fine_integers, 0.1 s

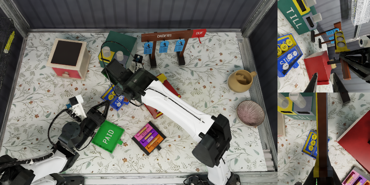R 347 26 183, 45 6 -89, -22 -96 -18, 18. L 290 116 146, 82 -56 -12, -9 -33 94, 24. Camera 1 2 928, 40 -1 -92, -1 -100 1
34719,2573,18322,-29135,3860,-6821,1768,28991,11614,14553,16951,5687,9604,2405

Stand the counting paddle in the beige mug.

32096,1147,21732,-28587,3778,-8803,0,30378,11018,13805,18620,3524,9440,2368
